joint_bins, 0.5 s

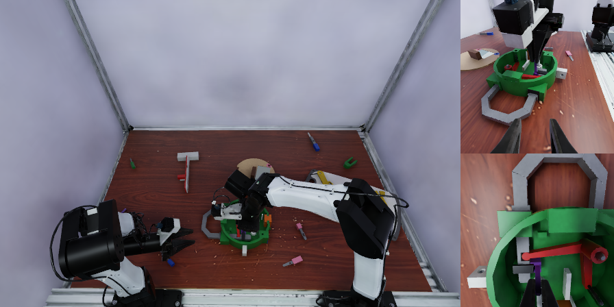R joints 53 109 79 -48 -6 -33, 222 27 68, 3 23 -97, 100 -6 1, 5. L joints 20 88 21 -41 76 108, 174 193 81, 25 -94 -24, -97 -26 1, 32. Camera -155 47 862, 66 2 -75, 1 -100 -2

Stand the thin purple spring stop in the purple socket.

128 129 130 127 128 128 0 128 128 128 128 128 128 84
